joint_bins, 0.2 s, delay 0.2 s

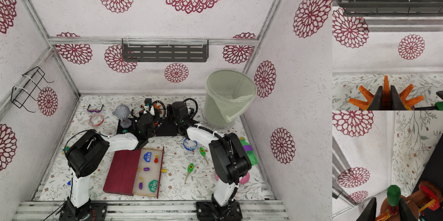R joints 26 102 64 12 4 103, 472 -85 175, 84 33 -42, -45 1 -89, 32. L joints -43 116 68 48 -43 1, 468 14 215, 100 -1 -1, -1 -100 -2, 10. Camera -134 -58 887, 64 -1 -77, -1 -100 1

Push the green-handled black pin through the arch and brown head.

128 128 128 128 127 128 87 128 128 128 128 128 128 0
